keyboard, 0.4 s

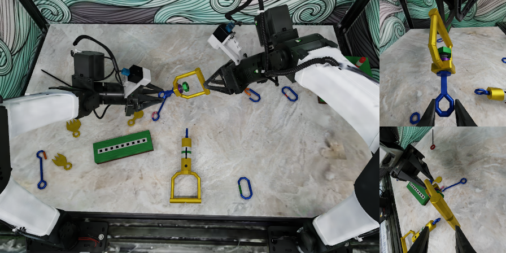R 48 507 360, -78 62 13, 49 46 74, 32. L -95 568 361, 94 32 15, 13 9 -99, 24. Camera 698, -2 91 42, 100 2 0

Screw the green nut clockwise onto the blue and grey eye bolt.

R> d4 f1 w9 i9 q13 j3 x1 L> x24
